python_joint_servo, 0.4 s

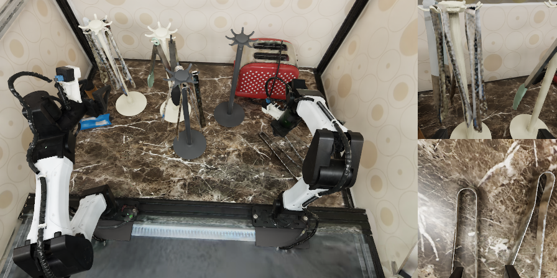R joints -2 93 67 -56 -2 -44, 315 -310 90, 14 4 -99, 66 -75 7, 33. L joints 18 43 43 -9 32 5, 301 310 322, 96 -25 -14, -25 -97 1, 73. Camera -158 -40 862, 48 0 -88, 4 -100 2
right.servo_j([-0.039, 1.618, 1.167, -0.974, -0.030, -0.765])
right.gripper.move(0.033)
left.servo_j([0.309, 0.758, 0.755, -0.161, 0.556, 0.093])
left.gripper.move(0.073)

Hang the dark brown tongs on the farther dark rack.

right.servo_j([-0.046, 1.660, 1.183, -1.059, -0.001, -0.787])
right.gripper.move(0.032)
left.gripper.move(0.072)
